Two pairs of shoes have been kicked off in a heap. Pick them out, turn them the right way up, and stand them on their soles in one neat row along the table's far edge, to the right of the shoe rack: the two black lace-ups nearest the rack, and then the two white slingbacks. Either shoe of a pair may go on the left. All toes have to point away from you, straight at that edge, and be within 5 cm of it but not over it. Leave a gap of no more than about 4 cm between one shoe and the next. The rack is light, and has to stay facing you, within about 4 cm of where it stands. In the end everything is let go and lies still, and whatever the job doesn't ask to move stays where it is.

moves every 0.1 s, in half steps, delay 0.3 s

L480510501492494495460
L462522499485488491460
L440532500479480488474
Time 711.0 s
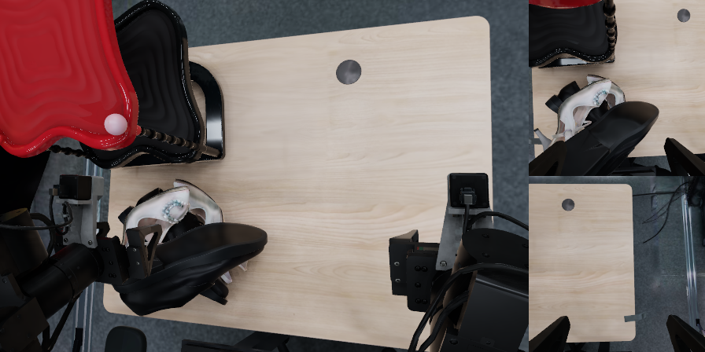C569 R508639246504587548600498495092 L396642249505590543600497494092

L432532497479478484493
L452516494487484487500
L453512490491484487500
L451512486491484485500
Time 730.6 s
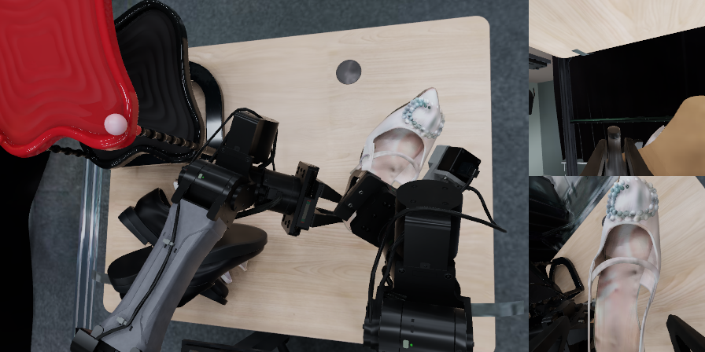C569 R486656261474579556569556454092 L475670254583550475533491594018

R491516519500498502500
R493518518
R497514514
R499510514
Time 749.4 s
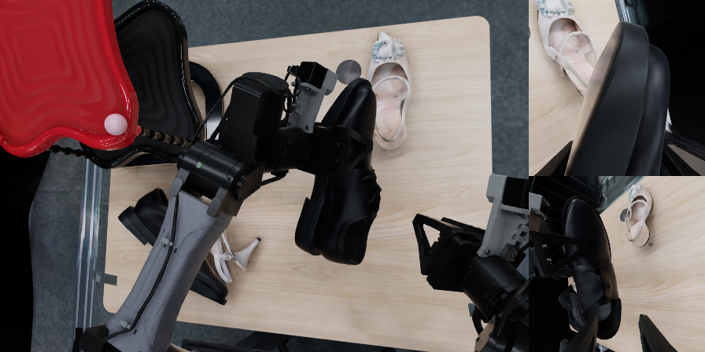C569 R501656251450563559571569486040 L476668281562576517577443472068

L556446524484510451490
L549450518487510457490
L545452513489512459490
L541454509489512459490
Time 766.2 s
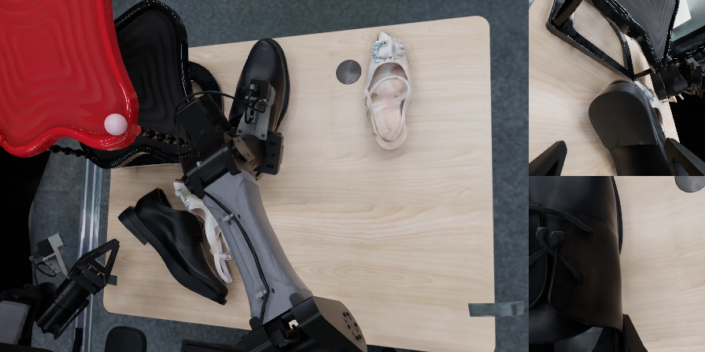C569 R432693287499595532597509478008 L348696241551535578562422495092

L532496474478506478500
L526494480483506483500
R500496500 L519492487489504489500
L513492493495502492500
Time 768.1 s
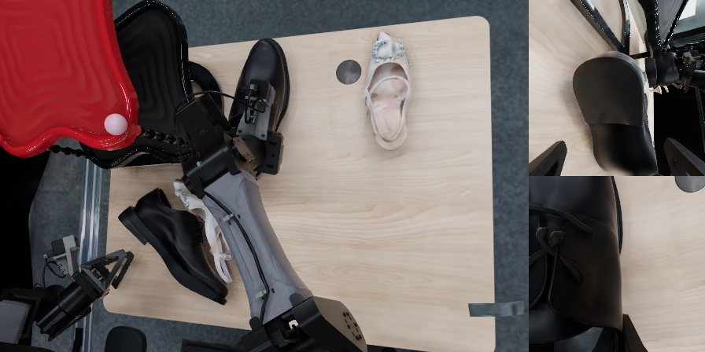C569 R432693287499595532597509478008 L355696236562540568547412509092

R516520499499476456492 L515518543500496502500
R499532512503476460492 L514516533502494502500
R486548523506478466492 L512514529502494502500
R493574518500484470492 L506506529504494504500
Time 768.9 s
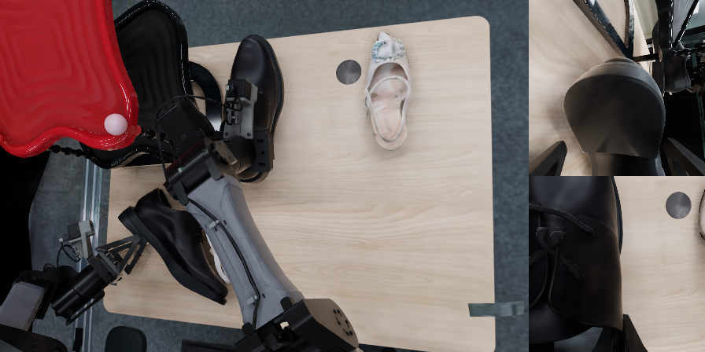C569 R432689288510592537599493491008 L359701243563540566545411510092

R504574502495498484492 L501490516506496506500
R504572502495498484492 L505492514506498504500
R504574502495498484492 L509496513
R504576502495498484492 L509498513504498502500
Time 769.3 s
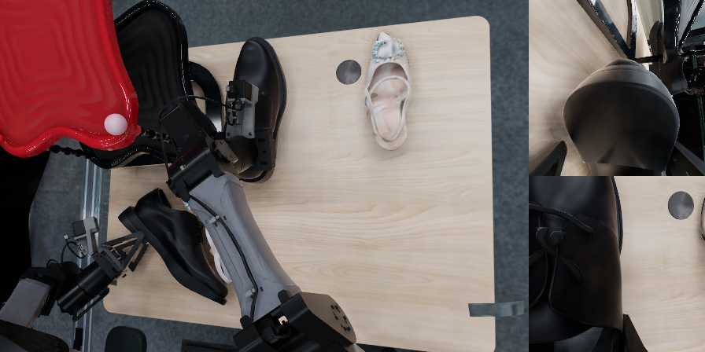C569 R432692288512592537599490492008 L360703244563540566544411511092

R504574502495498484492 L507498511
R504574500495498484492 L501494510504498504500
R504572500495498484492 L499494510504498506500
R506572500493498483492 L499494510504498506500
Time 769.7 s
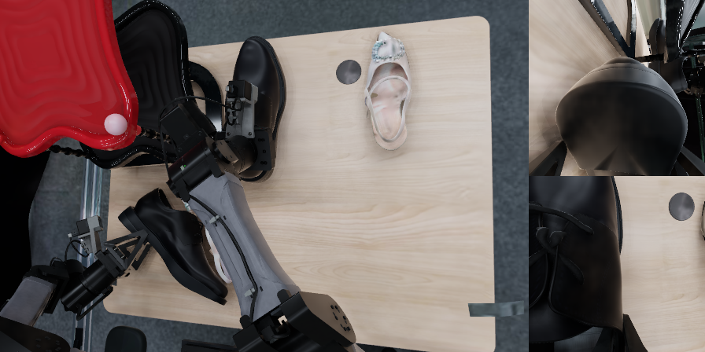C569 R432692289512592538599491492008 L362704245564539566543411511092

R506568500493498483492 L497494510504498506500
R506562498493498485492 L497494508506498506500
R506546496495498490492 L498492506506498506500
R504520498498500494492 L498492506504498506500
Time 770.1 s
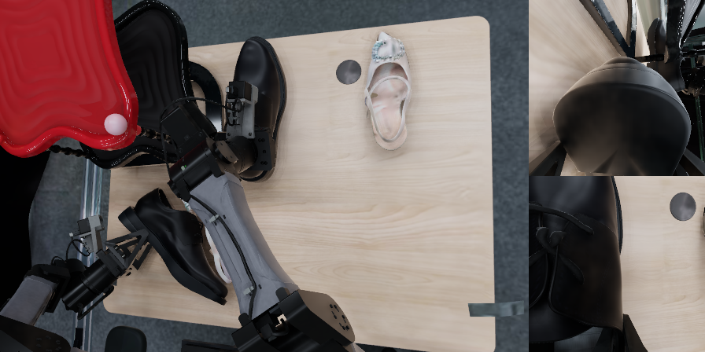C569 R432694289513592538599489492008 L363704245564539566543410512092

R504506500 L498494504
R506506500 L498496504
R506506498
R506506498
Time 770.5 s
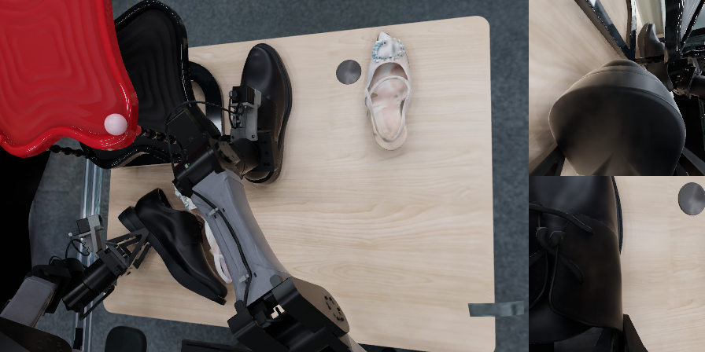C569 R432700289517591537599484493008 L363703246563540567545411511092

R506506498
R504504498
R504504498
R504504498
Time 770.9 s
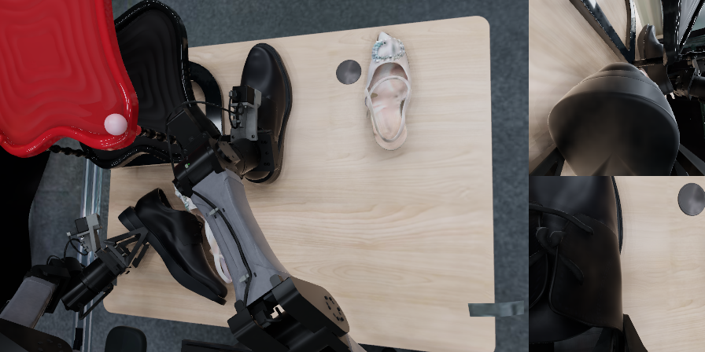C569 R432700289517591537598484493008 L362703246562540567546412511092

R504504498
R502504498
R502504496498500500532 L500500498500500498460
R502504498498500498533 L500500498500500498460
R500506496496498500523 L500502498500502500460
R501508490494498500500 L500502498498502500460
R499508490494498502500 L500502498498500500460
R499508490494498502500
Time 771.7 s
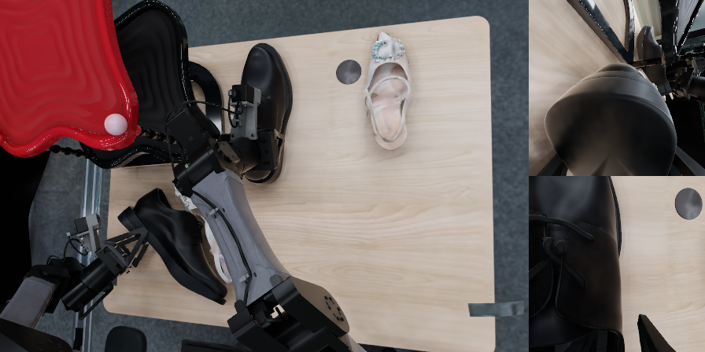C569 R432700290518590539598484492039 L362703246562540568545411510082

R499508490494498502500
R499508490494498502500
R499508490494498500500
R501506492
R501504492
R500502494
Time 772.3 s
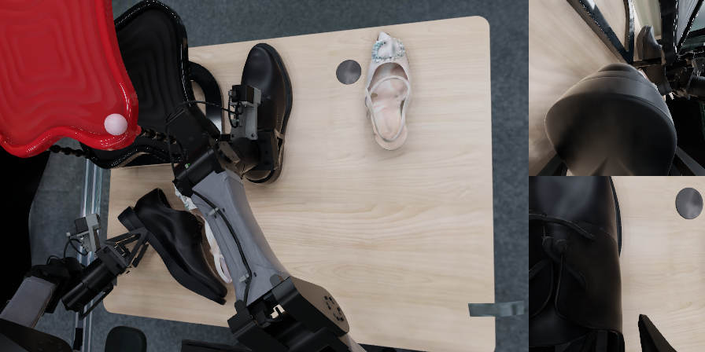C569 R432700290518591538598484493039 L362703246562540568545412510082

hold
hold
hold
hold
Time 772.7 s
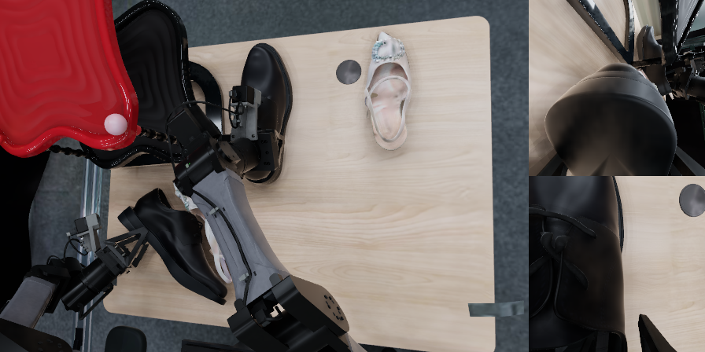C569 R432701289517591537599484493039 L362703246562540568545412510082

hold
hold
R500498504
R500498504
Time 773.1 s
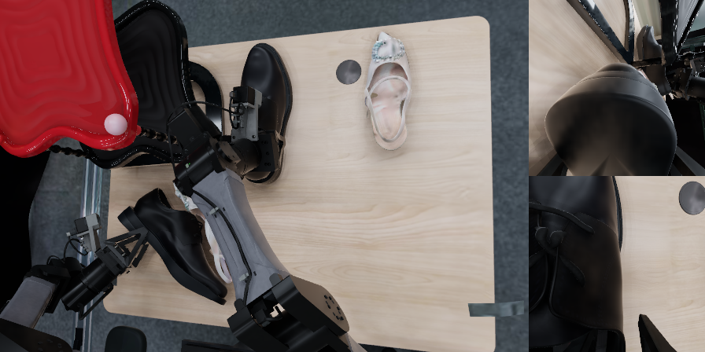C569 R432701289518591536598483493039 L362703246562540568545412510082

R500498504
R499456480498502502500 L506466496495502492490
R499414456494504502500 L511430493491502485490
R468382478503498514500 L504402498493500489490
R431360507518492529500 L496376506500496494490
R459408511516496533500 L507374515510496501490
R506472500502500528500 L523386516514496501490
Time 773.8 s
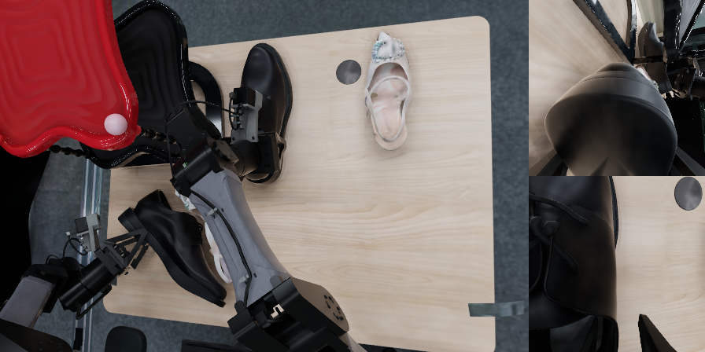C569 R433698287519592533598482494039 L362702245564542565545412513082

R547520491492506523500 L539402515512498501490
R544510507498506522500 L541422515510500495490
R541478519508512527500 L555422512512502497490
R530450522516516531500 L563418511514502499490
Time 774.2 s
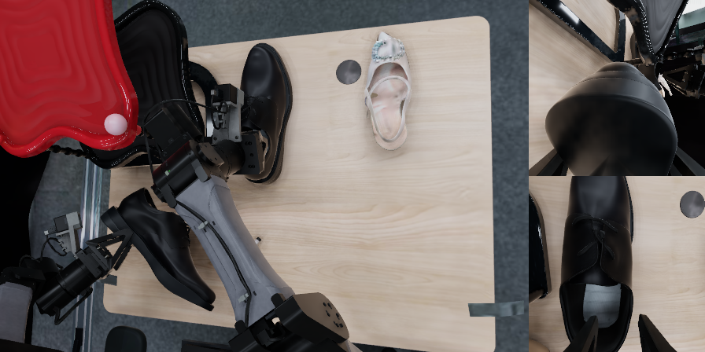C569 R427689286509593536600491497039 L361691246561546565552415511082

R537444511514520529500 L575406512518504505490
R533446510514518523500 L557416514518502503490
R536440505510520523540 L555420512522504506490
R534434497508524523540 L560428508524504504490
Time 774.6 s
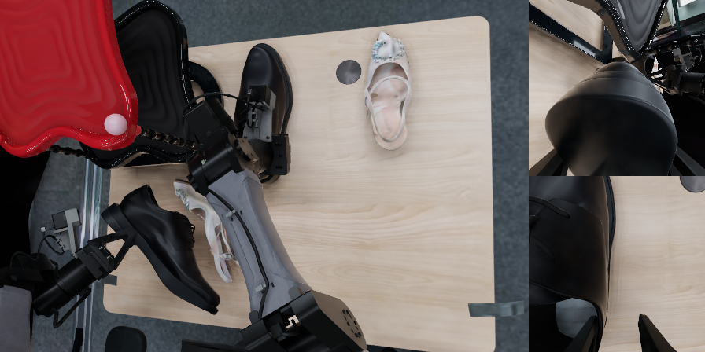C569 R437697285504596527600498491039 L369682247561549563559419506082

R537426491506528525533 L574424505525508508490
R527430492507524521513 L560428508526506506490
R525428488506524523507 L558426506528506506490
R525428482504526524500 L562432501530506506490
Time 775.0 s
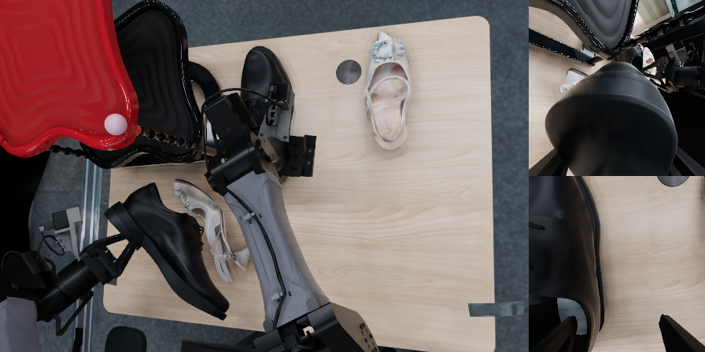C569 R443694284500596527598505483082 L378674246560551562565424499082

R532420478504530526500 L577430496533510508490
R529426482506526523500 L562434501532510506490
R528422480506528523500 L560434498534510506490
R526422476504528524500 L563438495536512507490
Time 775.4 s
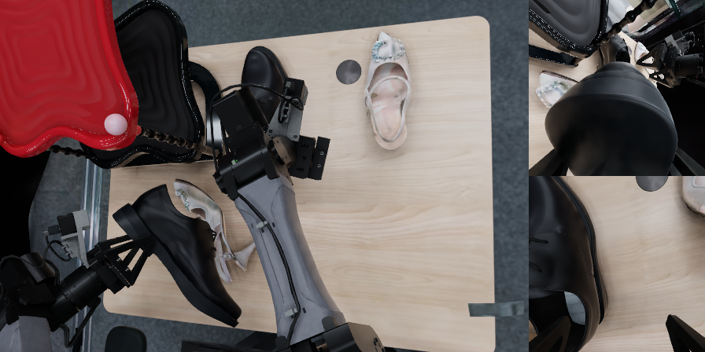C569 R446688284495596528595513473091 L387667245559551563571431490082

R528418472504532526500 L577436486539514509490
R524428476504526522500 L559438492536512507490
R524416476508526525500 L555440492538514505490
R522406476510528529500 L555444492540516507490
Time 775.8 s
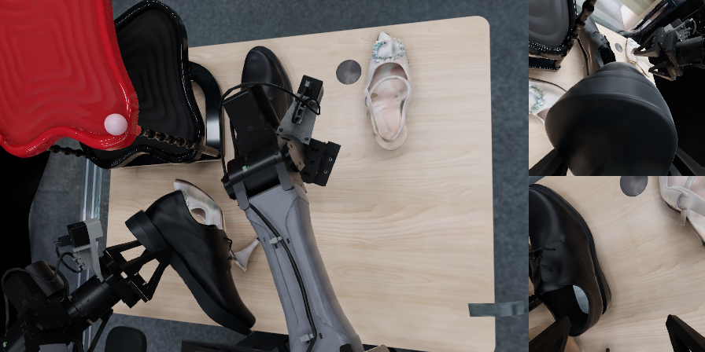C569 R450681282491595529590521462091 L398662241558551563576438480082

R524396474510530531500 L563444487543518509490
R531388466510536533500 L569436483549522512490
R531384460507538535500 L565434485553522512490
R525394464508532531500 L551442492549520510490
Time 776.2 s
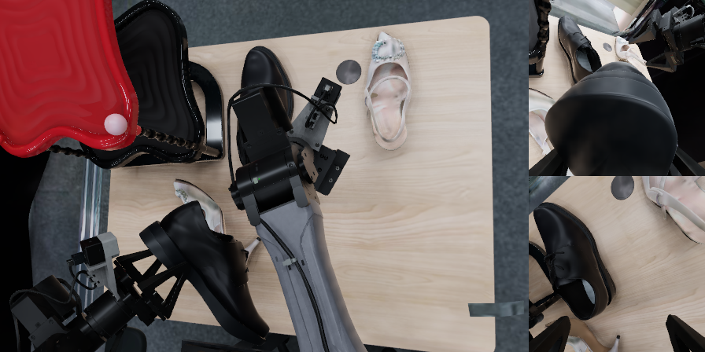C569 R453674280486594531584528453091 L405659238559549565578444472082

R523392460510534533500 L544444497551520510490
R523392454510534533500 L542440501553522512490
R521400453508532531500 L538440503553522512490
R522396449508532533500 L536432507557524514490
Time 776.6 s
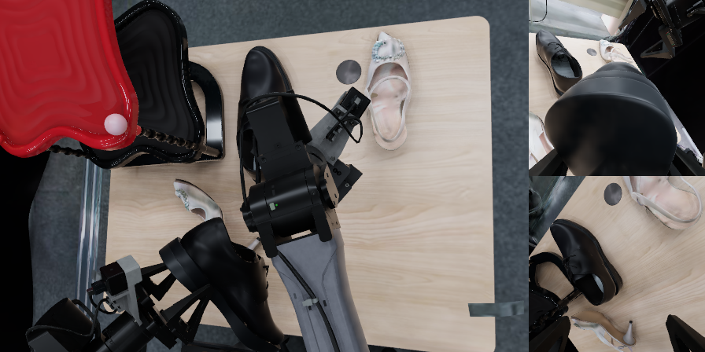C569 R459661276481592535570537439091 L417656231561543566578457456082

R522394445509534535500 L531428510561524515490
R520406447508530533500 L529430512559522514490
R520402441510532533500 L527424516563522515490
R519400437509532535500 L527420520565522517490
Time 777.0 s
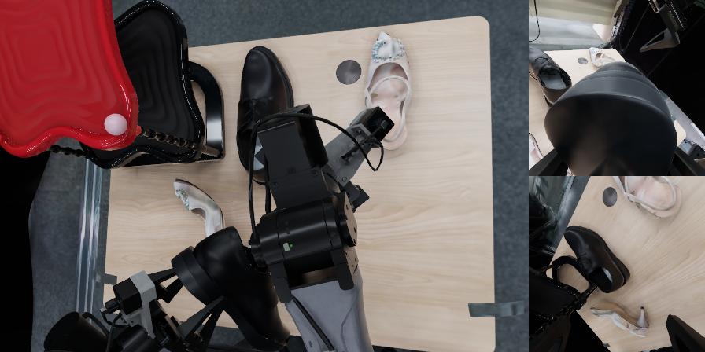C569 R463651270476589538556545430091 L423654229565537566576468444082

R514410443510528533500 L522418522563520517490
R517406439512530533500 L526414534569522517490
R517406435511530535500 L525410544577524520490
R512422449512524529500 L519418540569520517490
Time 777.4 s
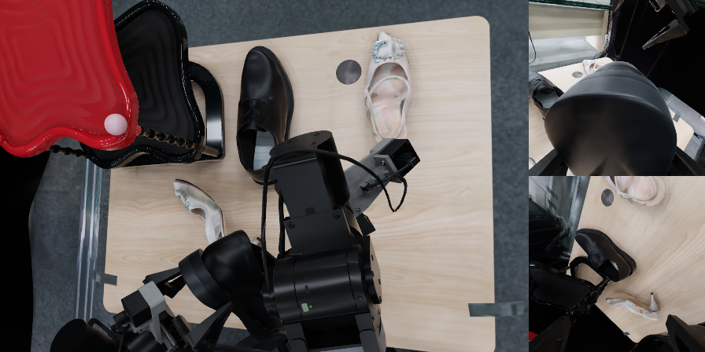C569 R467642263471586542539551423091 L427651230569531565572481433082

R511426463518522527500 L520410550573520517490
R510432477522522526500 L524402556581522518490
R503464488515518519500 L533398569591526521490
R494494496509510513500 L534400577597526521490
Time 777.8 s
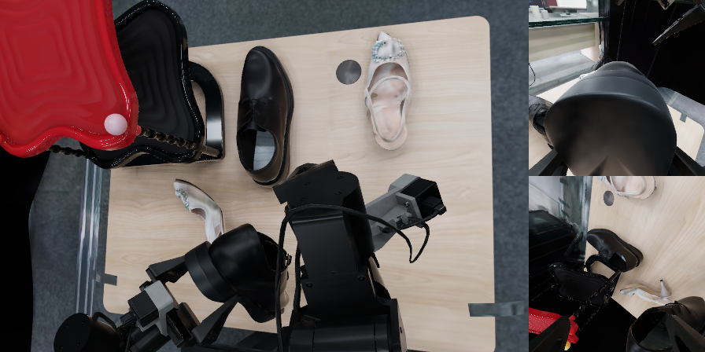C569 R470633257468582547524555420091 L430649233573526563567492426082

R492500503507506509500 L538400579603524522490
R491492509512504507500 L542398577609524520490
R495476510516504507500 L547398574611522518490
R495474510516502507500 L549394574615522515490
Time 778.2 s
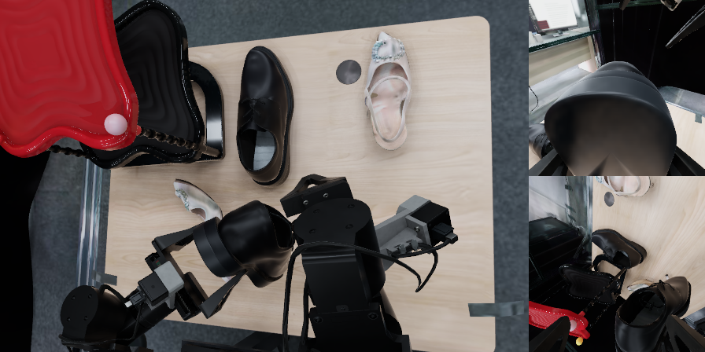C569 R471632253467580550514557419091 L434648244579520558558510419082

R495474508516502507500 L536394551601516512490
R496474506516502507500 L537406541602516508490
R494476504514502505500 L542414533604518508490
R496478502512500505500 L538418527598516505490
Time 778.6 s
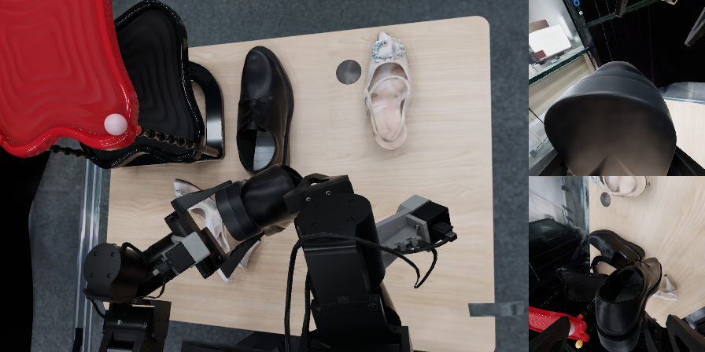C569 R471633253467580550513556418091 L440650258584512552547531417082

R496484502508500503500 L532428522594512505490
R496494502 L527426512588510503490
L530430504584512502490
L524432500574510501490
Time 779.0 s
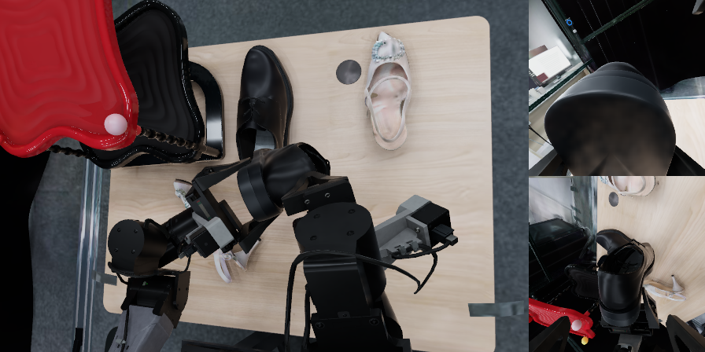C569 R471630254466577555511561421091 L446653265588506547540546421082

L521432492564510501490
L517432487558510498490
L519436485554510498490
L517442485550510498490
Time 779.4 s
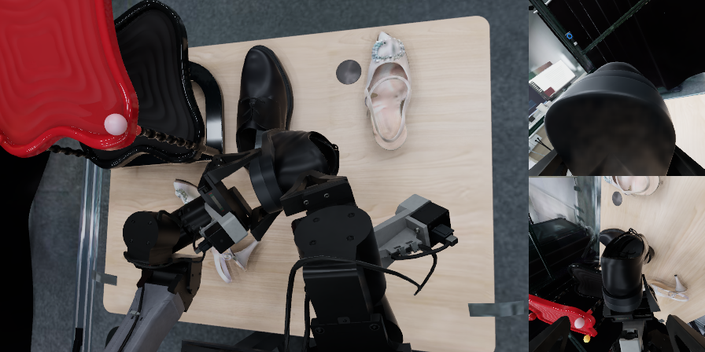C569 R471629254466576556510562422091 L449655268590501544536557426082

L517446485546508497490
L515448485546508497490
L515448485544508497490
L513444487546506497490
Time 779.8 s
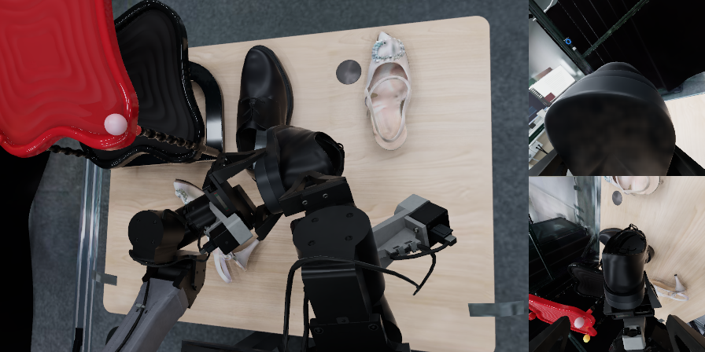C569 R470629254466576556510562422091 L451655268591500542534559427082

L509440489546506497490
L509436489546506497490
L507436488546504497490
L507436490546504497490
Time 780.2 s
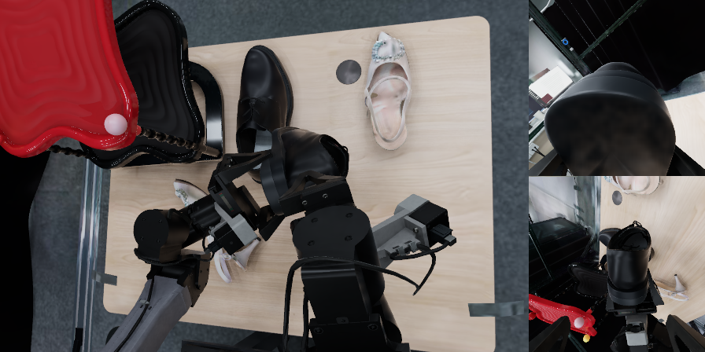C569 R470629254466576556510562422091 L452657267591500540533559426082

L507436490546504497490
L507438490544504497490
L505442492540502497490
L502448494534502497490
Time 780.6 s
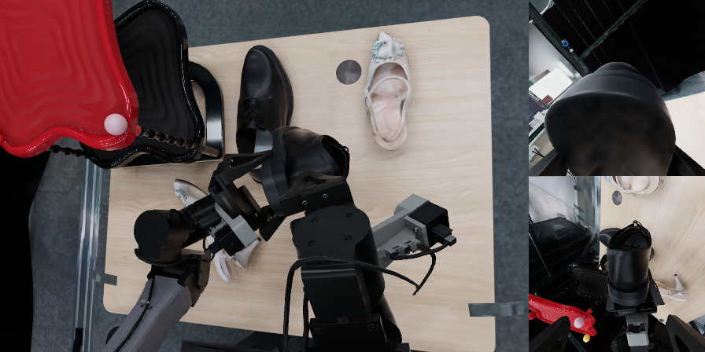C569 R470629254466576556510562422091 L452657267592500540532559426082

L500454498528500496490
L500460500524500498490
L498468502518498497490
L498474502514498497490
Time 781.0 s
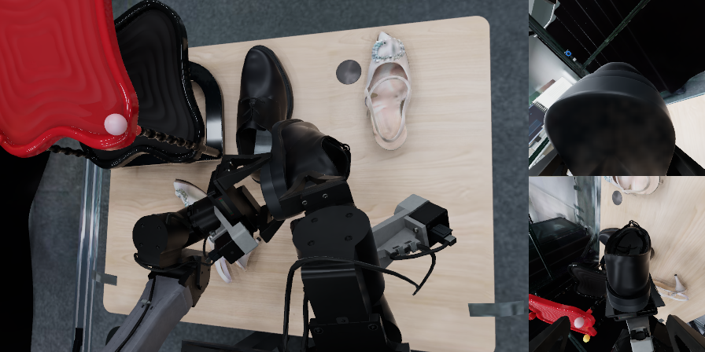C569 R470629254466576556510562422091 L453654266592496538531566431082

L498484502508498499490
L498492502
L498498504
hold
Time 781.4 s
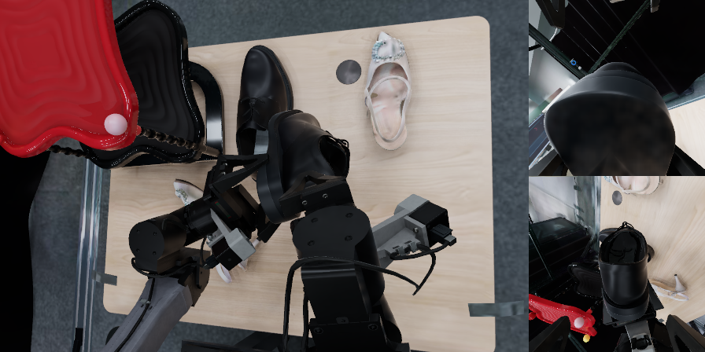C569 R470629254466576556510562422091 L453650265593492536531572438082

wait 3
R501508508508504503500
R503514516516508503500
R498518524518508503500
R494498530522506502500
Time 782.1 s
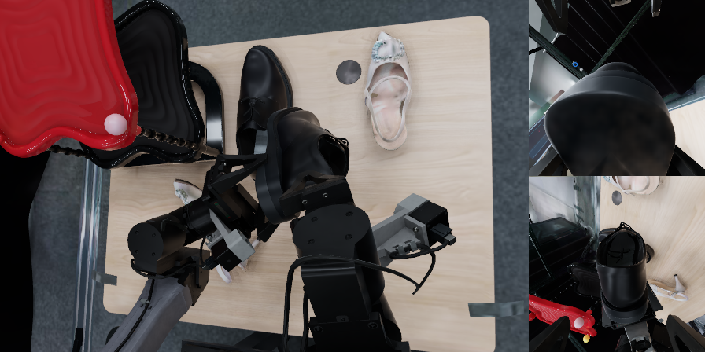C569 R470629254466576555510562422091 L453649265593491536531573439082

R489494539522504502500
R491504545516504499500
R493508544514506499500
R493506544514506499500
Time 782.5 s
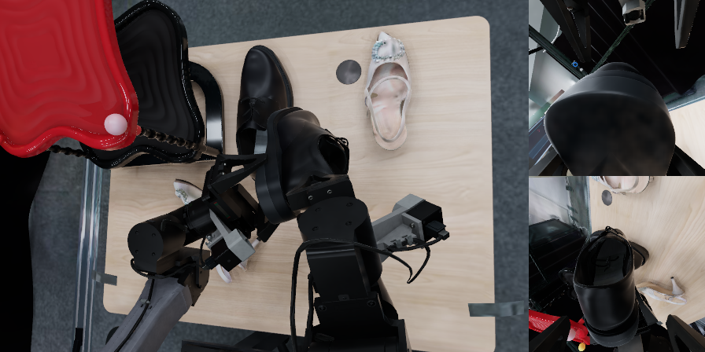C569 R469639255466578553509559420091 L453649265593491536531573439082

R491510543514504499500
R493508544514504499500
R497502538512504499500
R497496536512504499500
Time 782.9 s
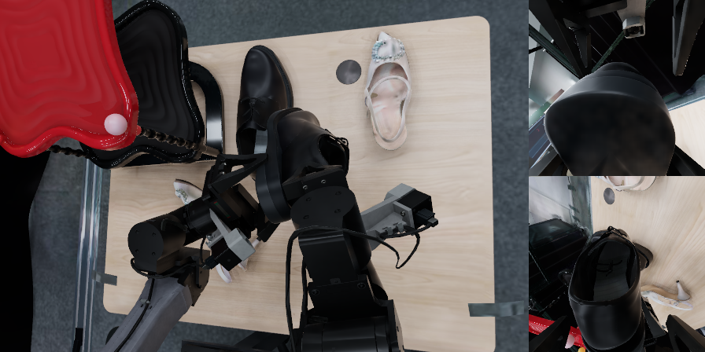C569 R467642258465577554508560421091 L453650265593491536531572438082

R498496532512504499500
R496500530510504499500
R496500528510504499500
R494498524510502501500
